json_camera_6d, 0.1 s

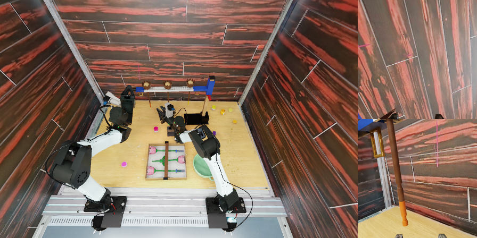R -124 -67 923, -67 -70 25, 70 -47 54, 29. L -260 -160 746, 0 -96 30, 26 -29 -92, 30. Camera 859, 2 -63 -78
{"right": {"position": [-0.124, -0.067, 0.923], "rotation": [0.260, -0.533, -0.805, 0.700, -0.470, 0.537], "gripper": 0.029}, "left": {"position": [-0.260, -0.160, 0.746], "rotation": [-0.967, -0.072, -0.246, 0.257, -0.288, -0.923], "gripper": 0.030}}

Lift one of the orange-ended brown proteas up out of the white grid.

{"right": {"position": [-0.142, -0.062, 0.925], "rotation": [0.223, -0.456, -0.862, 0.692, -0.549, 0.470], "gripper": 0.030}, "left": {"position": [-0.251, -0.147, 0.775], "rotation": [-0.899, -0.199, -0.390, 0.433, -0.272, -0.859], "gripper": 0.030}}
